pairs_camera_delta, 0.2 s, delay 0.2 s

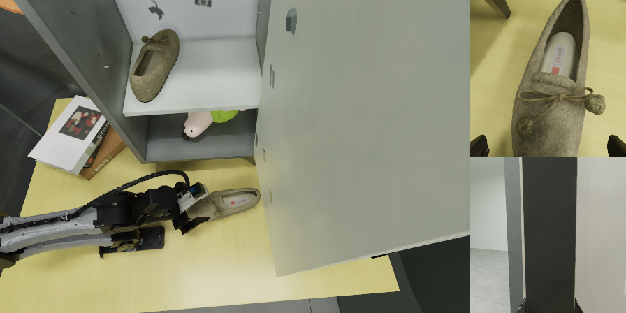R 142 119 367, -87 19 -45, -39 -82 42, 30. L -106 146 765, 67 3 74, 42 81 -41, 92. Camera 854, -1 -46 -89

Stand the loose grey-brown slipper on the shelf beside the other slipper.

R: position x=+4 y=-3 z=-7 rotation rx=-1.3 ry=-1.6 rz=-0.3 grip=-30 | L: position x=-4 y=+13 z=+6 rotation rx=-1.6 ry=-1.9 rz=+2.2 grip=+1
